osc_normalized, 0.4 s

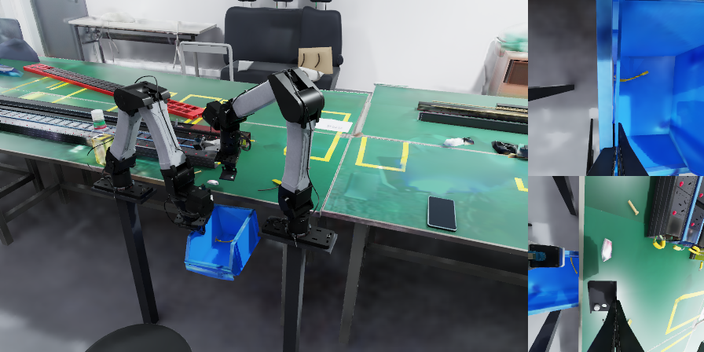R 151 -15 81, 32 24 -92, 92 14 36, 2. L 2 13 -92, 35 -10 -93, 5 -99 12, 3. Camera -840 -568 689, 80 34 -50, 39 -92 0

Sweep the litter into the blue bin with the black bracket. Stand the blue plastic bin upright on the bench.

[0.157, 0.187, -0.027, -0.022, 0.016, 0.011, 1.00, -0.004, 0.147, -0.002, -0.005, 0.000, 0.000, 1.00]
